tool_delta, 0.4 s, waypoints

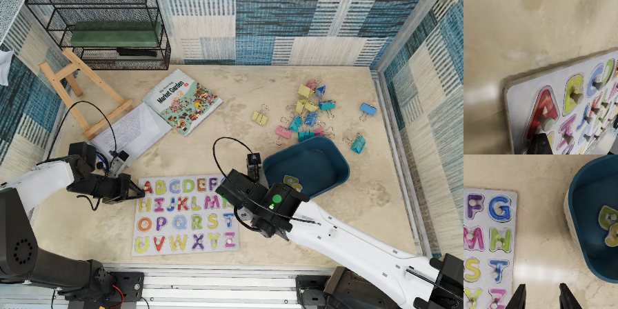R 55 668 165, -1 93 38, 99 -4 11, 27. L -280 773 206, 65 76 2, 76 -65 5, 0. Camera 791, -1 92 40, 100 1 0

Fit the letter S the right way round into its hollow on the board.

R506544501478495542501 L495485504508498498500
